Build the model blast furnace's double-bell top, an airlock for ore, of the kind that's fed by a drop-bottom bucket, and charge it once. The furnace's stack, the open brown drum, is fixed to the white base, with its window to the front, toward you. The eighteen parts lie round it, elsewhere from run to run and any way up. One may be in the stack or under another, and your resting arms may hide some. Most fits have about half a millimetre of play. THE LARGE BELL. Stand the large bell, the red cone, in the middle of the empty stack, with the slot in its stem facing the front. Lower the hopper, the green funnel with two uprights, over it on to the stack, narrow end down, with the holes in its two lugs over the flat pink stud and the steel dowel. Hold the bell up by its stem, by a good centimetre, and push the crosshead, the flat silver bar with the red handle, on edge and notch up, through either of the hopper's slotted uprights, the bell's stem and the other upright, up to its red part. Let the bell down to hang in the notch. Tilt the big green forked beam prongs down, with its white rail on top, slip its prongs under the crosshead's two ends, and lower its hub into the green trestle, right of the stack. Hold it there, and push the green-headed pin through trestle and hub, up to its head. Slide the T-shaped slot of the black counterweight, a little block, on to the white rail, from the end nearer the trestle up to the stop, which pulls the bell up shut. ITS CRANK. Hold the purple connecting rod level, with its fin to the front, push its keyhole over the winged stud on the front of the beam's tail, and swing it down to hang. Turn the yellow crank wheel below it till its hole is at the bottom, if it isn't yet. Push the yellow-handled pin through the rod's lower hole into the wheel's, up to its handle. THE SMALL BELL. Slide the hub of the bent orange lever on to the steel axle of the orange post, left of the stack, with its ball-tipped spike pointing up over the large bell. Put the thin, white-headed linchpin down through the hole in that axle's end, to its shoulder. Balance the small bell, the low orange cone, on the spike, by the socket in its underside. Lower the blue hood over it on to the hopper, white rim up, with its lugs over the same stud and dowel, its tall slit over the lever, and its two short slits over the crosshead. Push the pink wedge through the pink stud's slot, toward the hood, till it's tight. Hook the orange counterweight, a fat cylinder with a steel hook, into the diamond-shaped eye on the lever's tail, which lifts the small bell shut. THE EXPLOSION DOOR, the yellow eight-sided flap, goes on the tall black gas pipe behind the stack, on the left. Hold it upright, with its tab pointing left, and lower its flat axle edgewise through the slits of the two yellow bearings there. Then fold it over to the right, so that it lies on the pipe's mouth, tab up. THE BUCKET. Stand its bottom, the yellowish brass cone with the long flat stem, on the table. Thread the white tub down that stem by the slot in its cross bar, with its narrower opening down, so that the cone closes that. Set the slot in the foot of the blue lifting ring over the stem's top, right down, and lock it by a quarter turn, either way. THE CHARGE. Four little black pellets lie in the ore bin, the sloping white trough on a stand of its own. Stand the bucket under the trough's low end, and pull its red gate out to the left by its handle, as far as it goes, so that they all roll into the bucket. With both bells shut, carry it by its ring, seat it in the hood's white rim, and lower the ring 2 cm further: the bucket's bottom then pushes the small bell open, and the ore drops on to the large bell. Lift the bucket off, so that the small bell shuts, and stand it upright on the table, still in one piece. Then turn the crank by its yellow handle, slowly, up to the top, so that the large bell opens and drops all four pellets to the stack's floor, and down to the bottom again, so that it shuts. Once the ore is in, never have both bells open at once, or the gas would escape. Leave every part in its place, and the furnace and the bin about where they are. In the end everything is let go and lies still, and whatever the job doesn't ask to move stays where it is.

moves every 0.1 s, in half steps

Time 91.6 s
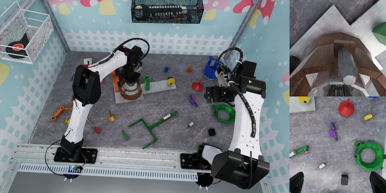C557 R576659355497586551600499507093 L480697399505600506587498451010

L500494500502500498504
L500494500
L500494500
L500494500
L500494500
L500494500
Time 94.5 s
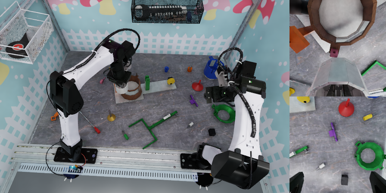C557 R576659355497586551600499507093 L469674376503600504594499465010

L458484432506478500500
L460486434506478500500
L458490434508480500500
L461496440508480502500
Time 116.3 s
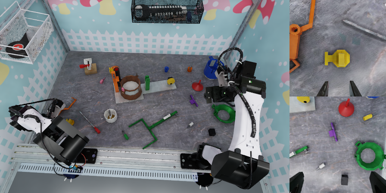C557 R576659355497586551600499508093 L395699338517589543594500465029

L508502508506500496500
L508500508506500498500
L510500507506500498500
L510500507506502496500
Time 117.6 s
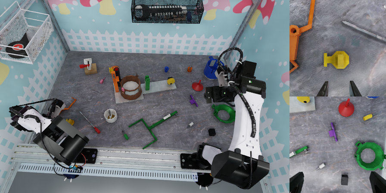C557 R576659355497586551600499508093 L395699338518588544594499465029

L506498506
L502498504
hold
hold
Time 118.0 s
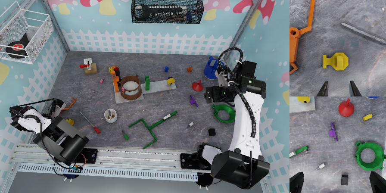C557 R576659355497586551600499508093 L396699339518587545594499465029

hold
L507518510502502500500
L511532517504502500500
L513538519506500498500
L503530522506496500500
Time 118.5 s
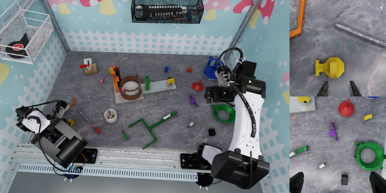C557 R576659355497586551600499508093 L399704340521587545593497463029

L495522522506496502500
L495518522504496504500
L495514516
L495512514
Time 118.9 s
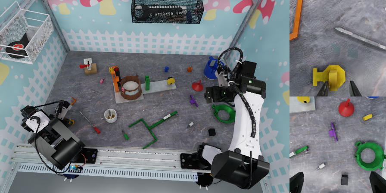C557 R576659355497586551600499508093 L400708343521586547593498463029

L493512512
L495516512
L495518510
L494514508
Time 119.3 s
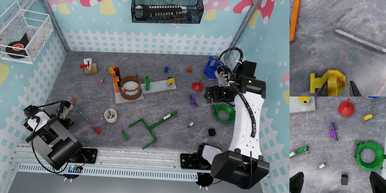C557 R576659355497586551600499508093 L400710344521586547593497463029

L492508504
L490504503
L492502500
L494502498
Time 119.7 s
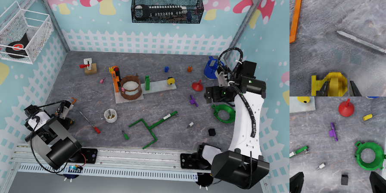C557 R576659355497586551600499508093 L400710345521585548593498464029

L494504498
L494504498
L494502498
L494504498
L496504498
L496504498
L496502498
L494504496
L494504496
L494504496
L496502496
L496504496
L496504496
L494502496
L494502498
L494502498
L492502496
L490504497
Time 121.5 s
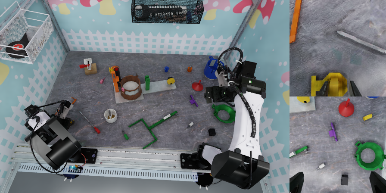C557 R576659355497586551600499508093 L400710345521585548593498464029

L490504497
L492502496
L494500498
L496498500
L496498500
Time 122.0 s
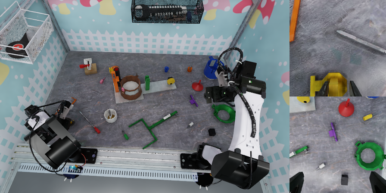C557 R576659355497586551600499508093 L400711345521585547593497464029

L494500498
L494500498
L494500498
L494500498
L494500498
L494500498
L494500498
L494500498
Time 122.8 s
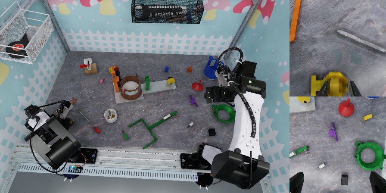C557 R576659355497586551600499508093 L400710345520586547593498464029

L496500498
hold
hold
hold
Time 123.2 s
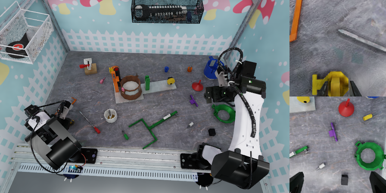C557 R576659355497586551600499508093 L400710345520586547593498464029

L498500500500500500470
L498500500500500500470
L498500500500500500488
L500500500500500500491
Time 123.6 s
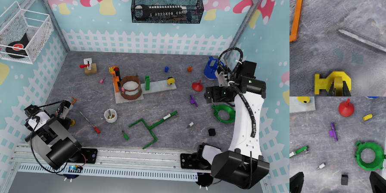C557 R576659355497586551600499508093 L399710345519586547593499464010

L500500500500500500491
L500500500500500500491
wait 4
L498478500
L500454500
L492436529506490496491
L485428555511480489491
L486440575515472481491
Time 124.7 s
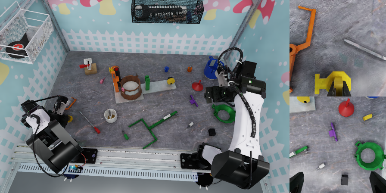C557 R576659355497586551600499508093 L398703348518585550595498469009

L489450587518466473491
L488460577519472477491
L489454587523472477491
L491446597527470474491
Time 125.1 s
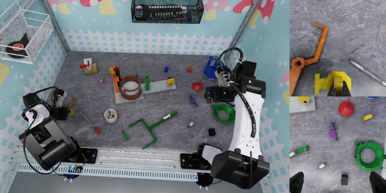C557 R576659355497586551600499508093 L398700357520580556598488482009

L493448589527476478491
L495444592529476474491
L499440596528476470491
L501444586527482474491
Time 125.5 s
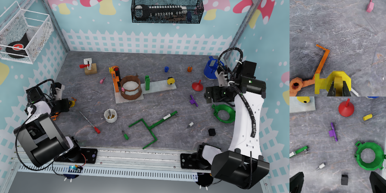C557 R576659355497586551600499508093 L399697367523573564597476493009

L507436590526482470491
L513432593528482466491
L513438581524486473491
L517434583526488468491
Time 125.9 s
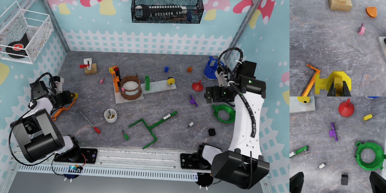C557 R576659355497586551600499508093 L402693377527565571593462499010

L521428587526488464491
L518434575524492471491
L526428577524492467491
L533424578524492463491
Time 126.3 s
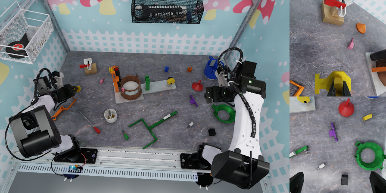C557 R576659355497586551600499508093 L407689385533556576585447503010

L528432569520496469491
L534428568520496465491
L540422570522498461491
L535432560520500469491
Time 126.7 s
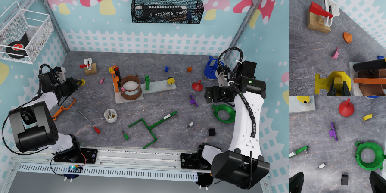C557 R576659355497586551600499508093 L414684393540547579573432503010

L541428560520502465491
L545420560518502461491
L562414563517506453491
L570410560517508451491
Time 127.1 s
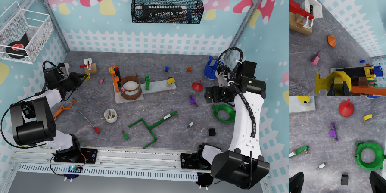C557 R576659355497586551600499508093 L422679399549537579558418502010

L571410554515510449491
L573410548513512447491
L573408542511514447491
L574410536509514447491
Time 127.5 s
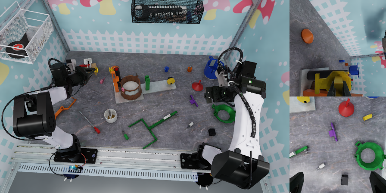C557 R576659355497586551600499508093 L434673404561524576535406502010

L552422527510512463491
L547426521510512467491
L543430518508512469491
L547436517508514471491
